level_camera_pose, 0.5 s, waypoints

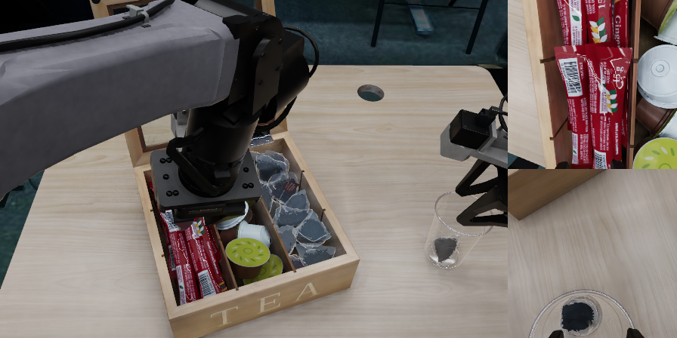R 266 446 339, -53 83 18, 26 -4 97, 41. L -60 430 303, -23 97 9, 94 19 29, 28. Camera 552, 1 75 66, 100 -1 0
R566612335447583518526496597041 L485608326477597509594519529028

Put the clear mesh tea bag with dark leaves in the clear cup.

R566613333448584513526500597041 L481608324470595506591527532027
